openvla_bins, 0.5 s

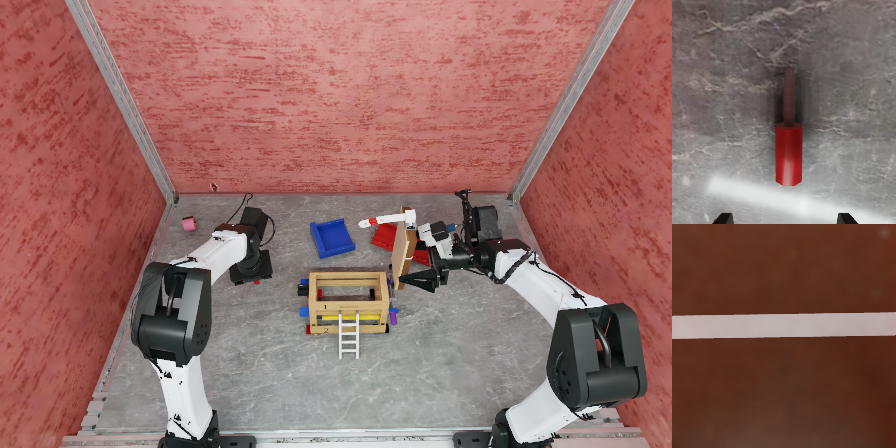R 143 81 774, -99 10 12, -1 -79 61, 82. L -220 141 961, -9 45 89, 96 -19 19, 46. Camera 885, 1 -64 -77

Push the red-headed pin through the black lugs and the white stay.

128 127 128 128 128 128 111 127 135 143 128 127 128 126
